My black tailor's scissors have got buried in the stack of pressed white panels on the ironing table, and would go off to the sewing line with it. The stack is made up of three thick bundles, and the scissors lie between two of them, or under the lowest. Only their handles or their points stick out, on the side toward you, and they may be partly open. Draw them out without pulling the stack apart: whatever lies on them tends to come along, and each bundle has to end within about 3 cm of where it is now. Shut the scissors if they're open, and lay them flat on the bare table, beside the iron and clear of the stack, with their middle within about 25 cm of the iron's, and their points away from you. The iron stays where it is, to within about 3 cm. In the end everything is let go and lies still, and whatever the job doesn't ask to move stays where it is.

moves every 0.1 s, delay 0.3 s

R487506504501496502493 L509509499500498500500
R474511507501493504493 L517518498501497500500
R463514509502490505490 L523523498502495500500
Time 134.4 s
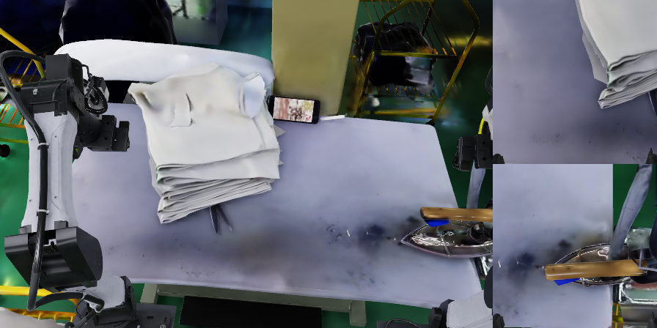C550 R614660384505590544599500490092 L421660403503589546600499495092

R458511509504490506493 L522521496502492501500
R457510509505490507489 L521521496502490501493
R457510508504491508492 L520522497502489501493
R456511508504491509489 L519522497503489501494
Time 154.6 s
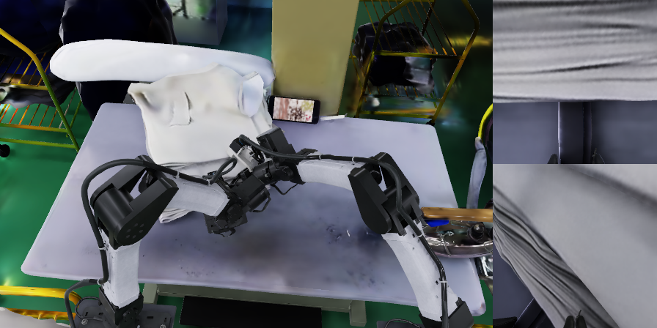C550 R484723420422562512546542579000 L478732403481584551595501533020

R502504501 L507499471495501497490
R502504501 L507501469494502498490
R503504502 L507502470494502498490
R503504502 L507502472494502497490
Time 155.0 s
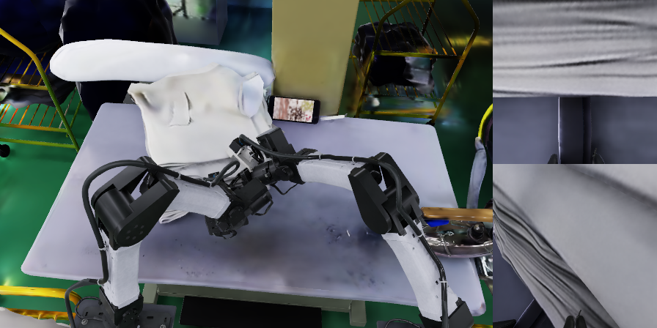C550 R484723419422561511545542579000 L478732402480583553594501534020

R503504503 L506502474494503497490
R503504503 L506502474493503497490
R503504503 L506502474493503497490
R503504503 L506502474493503497490
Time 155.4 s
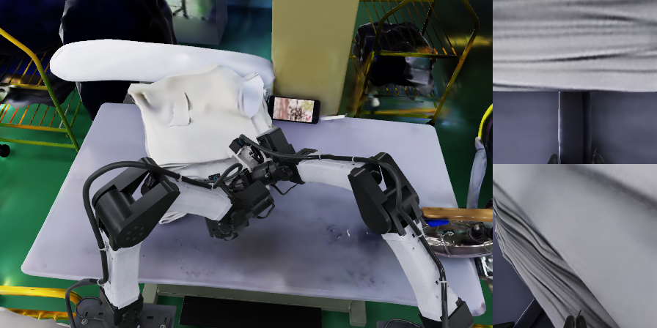C550 R484723419421561511544543579000 L478732401479582553594502535020

R503504503 L506502474493503497490
R503504503 L506502474493503497490
R503504503 L506502474493503497490
R503504503 L506502474493503497490
R503504503 L506502474493503497490
R503504503 L506502474493503497490
R503504503 L506502474493503497490
R503504503 L506502474493503497490
R503504503 L500500500500500500490
R503504503
R503504503 L501500498
R503504503 L502500497
R503504503 L502499497
R503504503 L505497491499502498490
R503504503 L507494485498503496490
R503503503 L509494477496503494490
R503503503 L512494469495504493490
R503504503 L514494460495504493490
R504504504 L518494452495504493490
R504505504501502498500 L521495449494504493490
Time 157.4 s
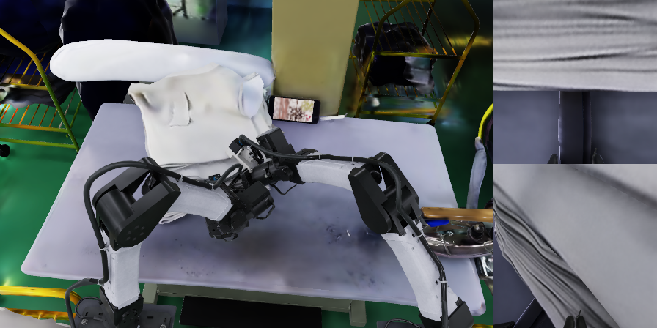C550 R484723419421561510544543579000 L478732401479582553594502535020

R505505505501502498500 L522496450494504493490
R505505505501502498500 L524497450494504492490
R505505504501502498500 L525497449493504492490
R504505504501502498500 L525498448492504491490
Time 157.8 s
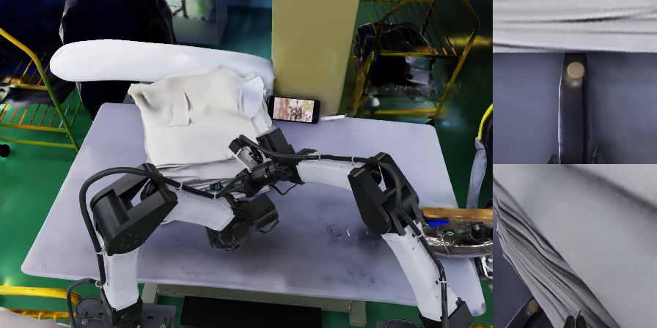C550 R484723419421561510543543579000 L479731393478581554594502535020

R504505504 L526498447492504491490
R504504503 L526499448491504491490
R504505503 L526500451491504491490
R504504502 L525501458490503491490
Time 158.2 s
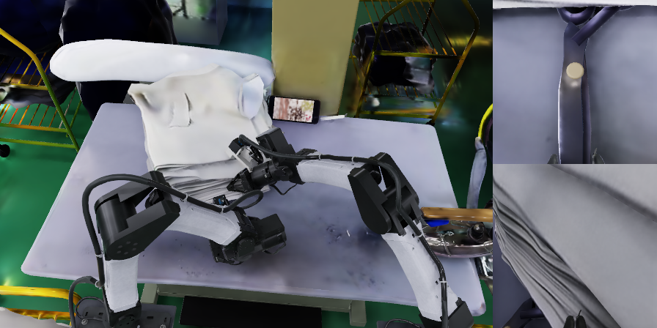C550 R484723419421561511544543579000 L482731382477580556594503535020

R504504501 L524502461490503492490
R503504501 L523503464489503493490
R503504501 L523503465489503493490
R503503500 L523504467489503493490
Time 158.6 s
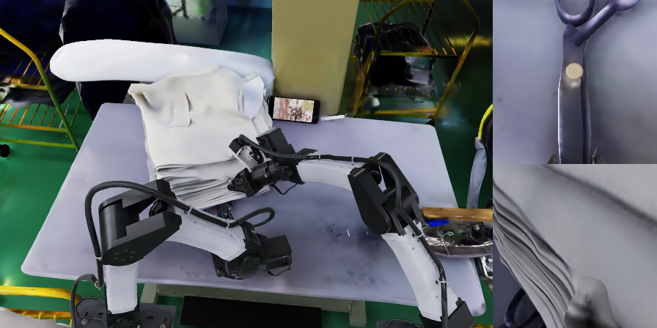C550 R484723419422561512545542579000 L484730375478579557594502534020

R503503500 L521504469489503493490
R502502500 L521504469489504493490
R502502500 L522503468488504493490
R502502500 L522503466488504494490
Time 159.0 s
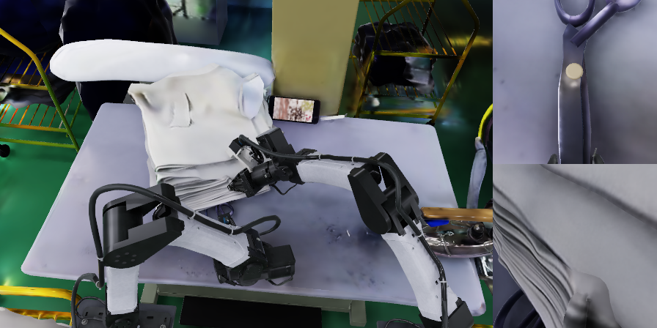C550 R484723420422562512545542579000 L485731372477579557594502534020

R502502500 L522504468488503494490
R502502499 L521504471488503494490
R499495497 L517502480491501494490
R499495497 L514500486493501494490
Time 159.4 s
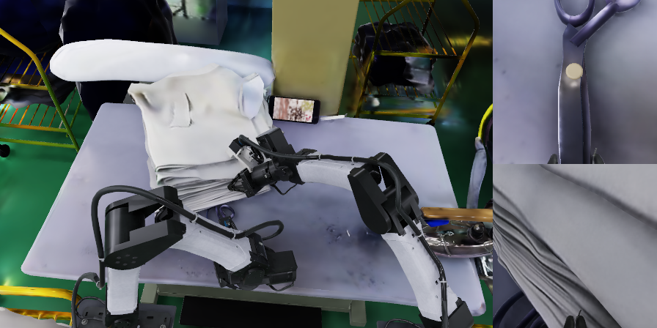C550 R485724420423562513547541578000 L486731369478579557594502533020

R499495497 L513499487494501495490
R499495497 L513499488494501495490
R499495497 L512498490495501495490
R499495497 L508498493497501496490
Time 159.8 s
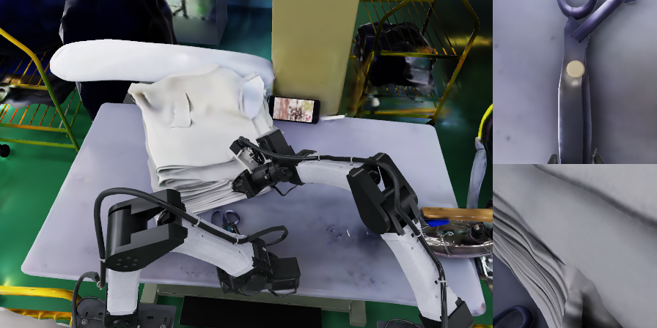C550 R485725420424563514547541578000 L487732365480582553595503532020

R499495498 L505498496498501497490
R499495498 L504497499
R498494499 L503496501
R498494499 L502496501
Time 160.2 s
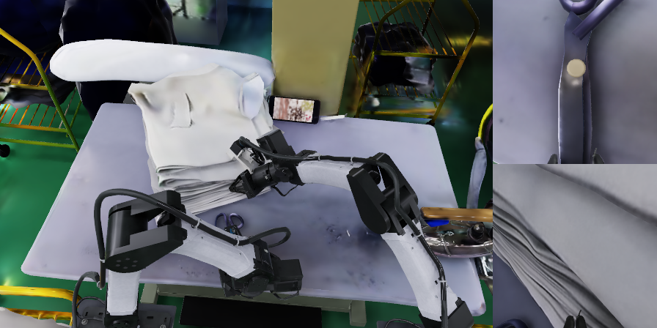C550 R485726420423563513547541578000 L489733362482585549595502531020

R498494499 L501496502
R498494500 L501497503
R499494500 L500497503
R499495500 L500498504
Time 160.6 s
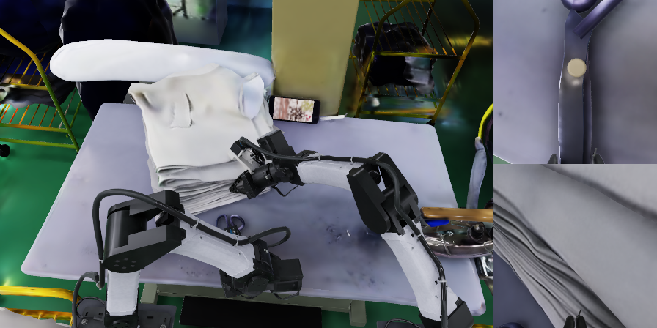C550 R485726420423563513547541578000 L490732362483586548595501531020

R499495500 L500498504
R499495500 L500498504
R499495500 L500498504
R499495500 L500498503
R499495500 L500498503
R499495500 L500498503
R499495500 L500499503
R499495500 L500499503
R499495500 L500499503
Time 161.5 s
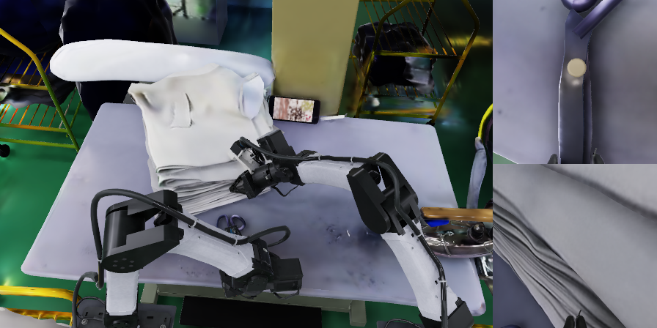C550 R485726420423563513547541578000 L490732361484587547595501531020

R499496500 L499499503
R499496500 L499499502
R499496500 L499499502
R499496500 L499499502
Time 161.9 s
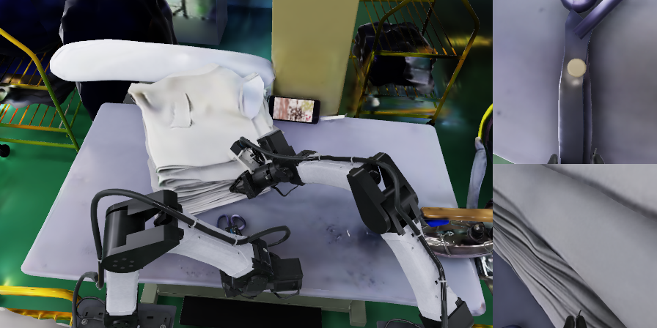C550 R485726420423563512547541578000 L490732362484586548595501531020

R499497500
R499497500
R499498500
hold
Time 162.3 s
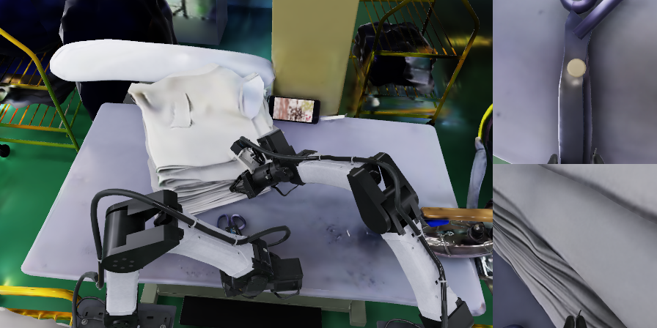C550 R485725420423563513547541578000 L490732362484586548595501530020

hold
hold
hold
R500496500 L500498500500507500490
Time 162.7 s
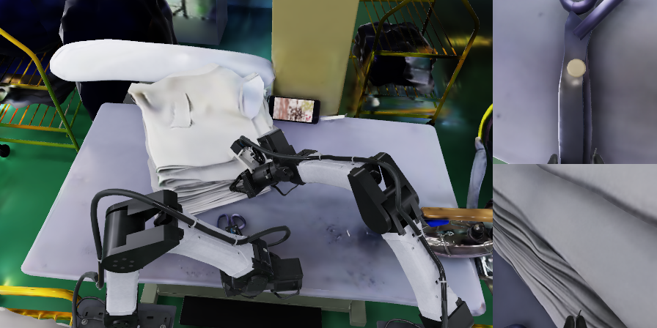C550 R485725420423563513547541578000 L490732362484586549595501530020

R500492501501500501500 L501496502500515500490
R500483501503500502500 L499495503500522502490
R500475502504500503500 L493497503500526506490
R499467502506500504500 L491500503500528507490
R499464502506500504500 L492501504500528507490
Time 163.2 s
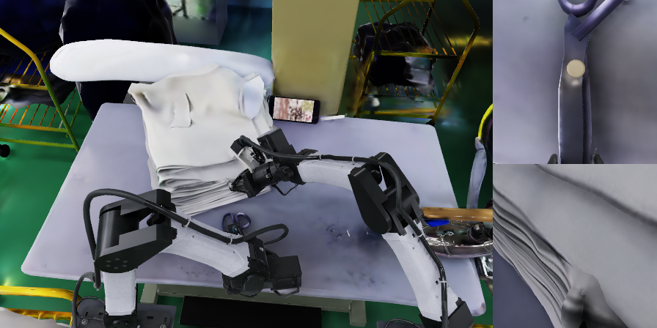C550 R485724420423563513547541578000 L493730363491586551597496524020

R512466499507497501514 L493502504499529508490
R525472495507494497508 L494503503499529508490
R537488491506491492510 L495506503498530507490
R540501489505489490500 L496508501497530507490
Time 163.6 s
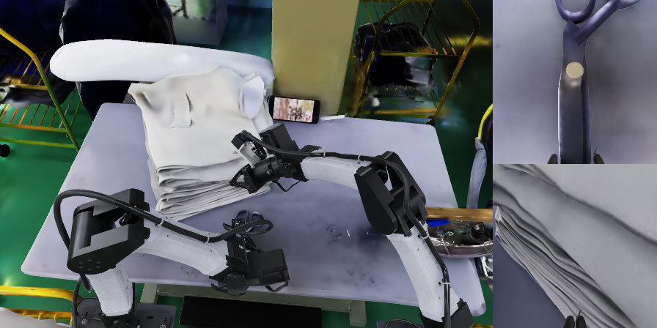C550 R486716420422560515546539580002 L493727365505584553600495499020

R538505486505488490510 L497510500496531507490
R536502485505487490507 L498511499496532507490
R535498484506487491510 L500511497495533506490
R534497484506486492508 L501512495494534505490
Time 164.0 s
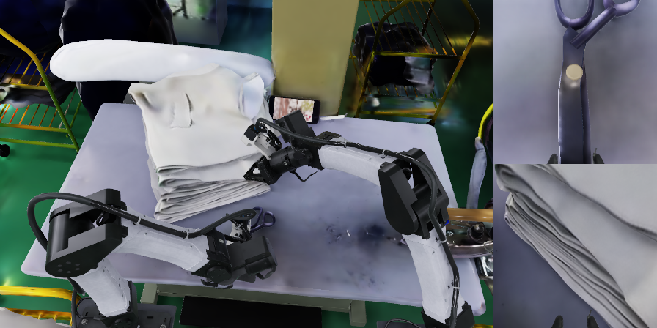C550 R500710417427567513543531585017 L492726369517583554596498472020

R533500482506487491511 L503512493494535504490
R532503480506487491507 L505513491493536504490
R531506477505487491509 L507513489493537503490
R531508477505488490506 L508513488492537502490
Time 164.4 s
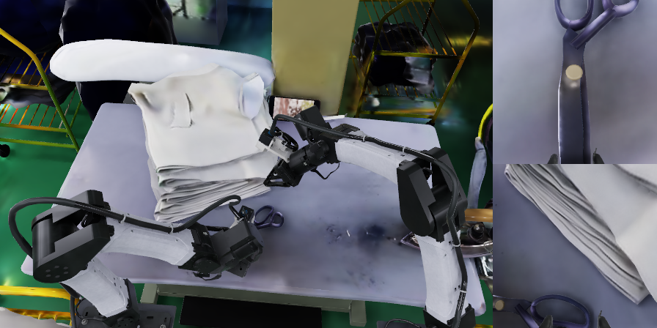C550 R511708413433574508538524589028 L491726373526582551588501453020

R530509476505488490508 L508513486492538501490
R529511474505489489506 L509512484492539501490
R528513471505489489509 L510512482491540500490
R528514470505490489506 L512512481491541499490
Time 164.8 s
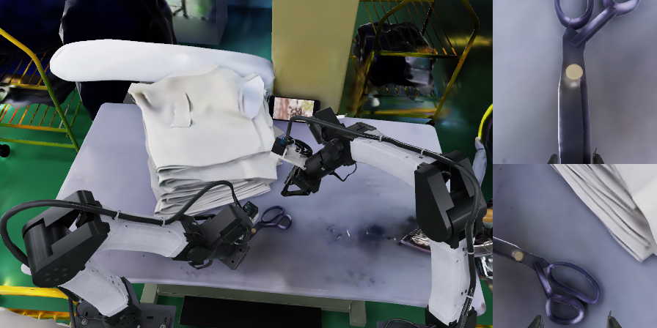C550 R522707405439579504529518594040 L491726378533583545575506434020

R527515468504490489508 L515511480490542498490
R527515467503490488506 L518510480490543498490
R526515467502490488509 L518508480490542497490
R523515469502491489506 L518507479491540496490
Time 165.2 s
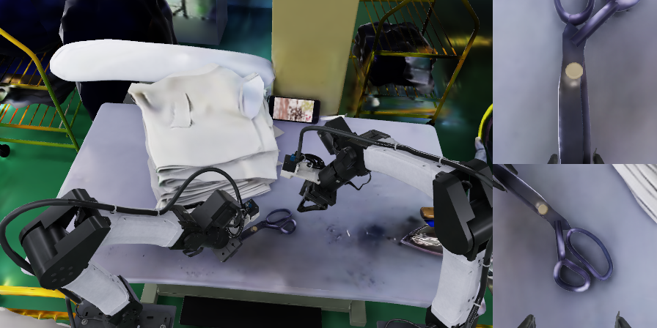C550 R531708396447585502520510598051 L489726382540585536557508418020

R516514477502492492500 L517507478491533494490
R513513479501493492506 L516507478491528494490
R511513480500494493506 L515507479491524494490
R510512480499494493500 L515507481491521493490
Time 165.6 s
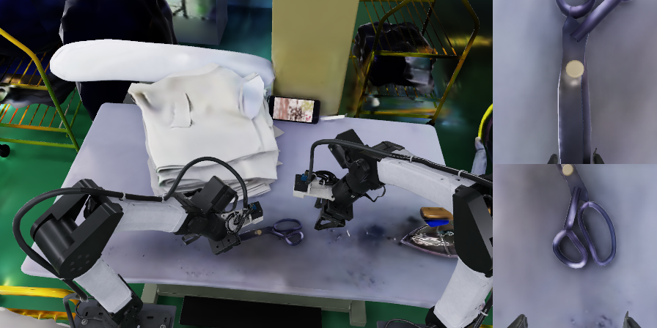C550 R540710386456590502513504599060 L490728383544587522532508405020

R508511482499495494500 L514506481491519493490
R505511484499495495500 L513506481490517493490
R504510486498496496500 L512505481490515494490
R501509490498497496500 L512507481490515494490
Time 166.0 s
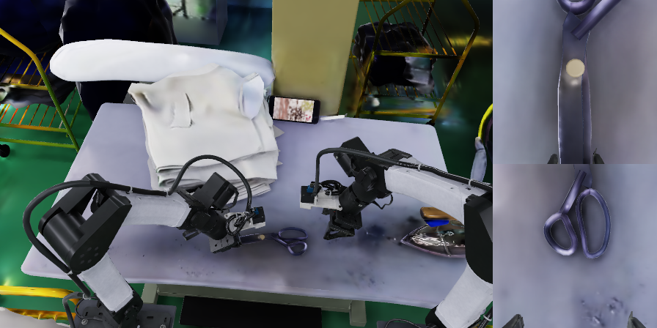C550 R545711381461592503508501600065 L491729383546588514516507402020

R500509492497497497500 L512510481490516494490
R499509493497497497500 L511512481490516494490
R498509493497498498500 L510513480491516494490
R498509493497498498500 L509511479491515494490
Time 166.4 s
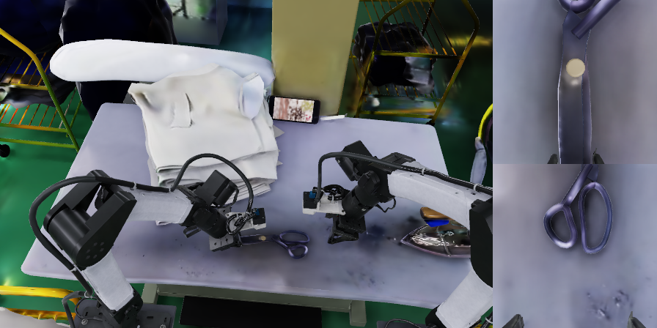C550 R546712380462593503507499600065 L492730383547588511511507401020

R498509493497498498500 L509509478491513494490
R499508494497499498500 L509507479491511494490
R500507496497499498500 L509506479491510494490
R500506497 L509506479490509494490
